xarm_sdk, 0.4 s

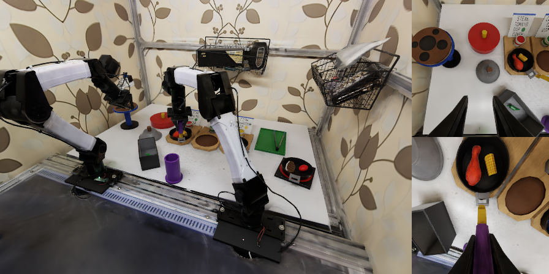R 279 67 124, 9 6 -99, 50 -86 0, 22. L 257 322 199, 57 -1 -82, -1 -100 0, 44. Camera -390 -300 533, 80 29 -52, 34 -94 0
right.set_servo_cartesian([279.2, 67.1, 124.2, -179.7, -6.0, 30.1])
right.set_gripper_position(200)
left.set_servo_cartesian([256.6, 321.8, 199.4, 179.8, -34.6, -0.3])
left.set_gripper_position(402)

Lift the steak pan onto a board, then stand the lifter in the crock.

right.set_servo_cartesian([284.4, 69.2, 111.9, -179.9, -6.7, 29.8])
right.set_gripper_position(0)
left.set_servo_cartesian([256.7, 321.6, 199.6, 179.8, -34.6, -0.3])
left.set_gripper_position(406)
